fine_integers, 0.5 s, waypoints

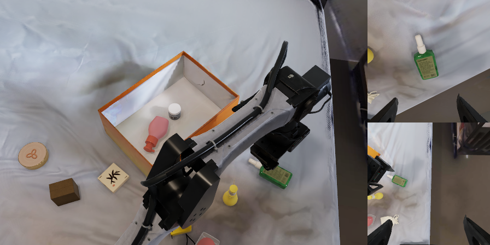R 276 -275 322, 48 0 -88, 2 -100 1, 92. L 361 -102 114, 0 -17 -99, 80 -59 11, 75. Camera -13 50 815, 51 9 -85, 17 -98 0
27580,-27458,32250,30384,351,7811,9180,36148,-10248,11389,26697,13318,-1102,7470

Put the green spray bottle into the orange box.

27580,-27458,32265,30381,343,7823,9180,35357,-11715,6163,25395,17019,-2241,7566
